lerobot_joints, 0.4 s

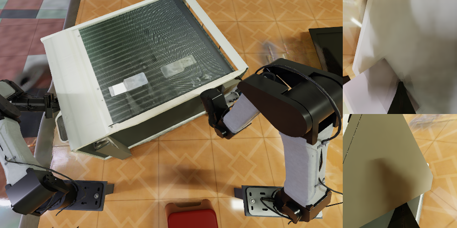R joints 34 133 40 47 35 76, 383 -168 249, 80 -16 -58, -55 -60 -58, 0. L joints 45 183 139 -94 49 8, 348 478 191, 19 -88 -44, 79 -13 60, 0. Camera 54 0 887, 36 2 -93, 3 -100 -1
{"right_j1.pos": 34.1, "right_j2.pos": 132.7, "right_j3.pos": 40.3, "right_j4.pos": 46.8, "right_j5.pos": 35.5, "right_j6.pos": 76.4, "right_grip.pos": 0, "left_j1.pos": 45.0, "left_j2.pos": 182.7, "left_j3.pos": 139.1, "left_j4.pos": -94.2, "left_j5.pos": 49.1, "left_j6.pos": 7.5, "left_grip.pos": 0}

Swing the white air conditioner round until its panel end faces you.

{"right_j1.pos": 33.7, "right_j2.pos": 133.4, "right_j3.pos": 38.3, "right_j4.pos": 52.8, "right_j5.pos": 35.5, "right_j6.pos": 72.3, "right_grip.pos": 0, "left_j1.pos": 45.9, "left_j2.pos": 173.7, "left_j3.pos": 120.0, "left_j4.pos": -77.3, "left_j5.pos": 52.5, "left_j6.pos": 7.1, "left_grip.pos": 0}
